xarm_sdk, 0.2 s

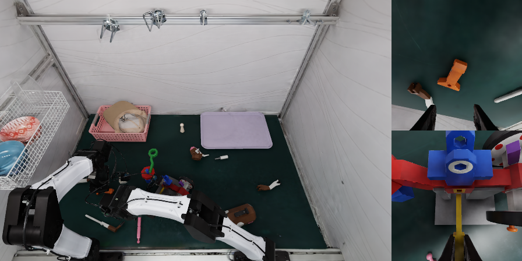R 202 95 92, 52 -26 -81, -47 -88 -1, 12. L 270 333 76, 8 23 -97, -97 -19 -13, 44. Camera -125 -61 900, 65 -1 -76, -1 -100 0
right.set_servo_cartesian([202.0, 94.6, 92.2, -179.3, -35.5, -28.2])
right.set_gripper_position(116)
left.set_servo_cartesian([269.8, 333.1, 76.4, -172.5, 12.3, -77.2])
left.set_gripper_position(415)

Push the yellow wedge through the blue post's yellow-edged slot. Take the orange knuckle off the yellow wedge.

right.set_servo_cartesian([202.0, 94.4, 92.2, -179.4, -35.5, -28.2])
right.set_gripper_position(0)
left.set_servo_cartesian([269.6, 326.7, 75.1, -181.4, 11.4, -103.1])
left.set_gripper_position(413)
